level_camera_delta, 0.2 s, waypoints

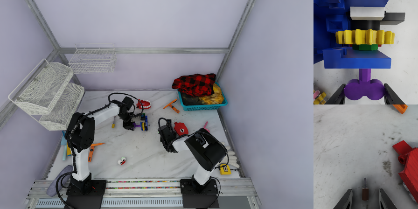R 79 868 432, 1 70 71, 100 1 -3, 40. L -159 829 465, 27 96 1, 6 -1 -100, 54. Camera 883, 0 79 62, 100 -1 0

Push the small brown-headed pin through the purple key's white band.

R500503499499499500501 L500500500500500500459
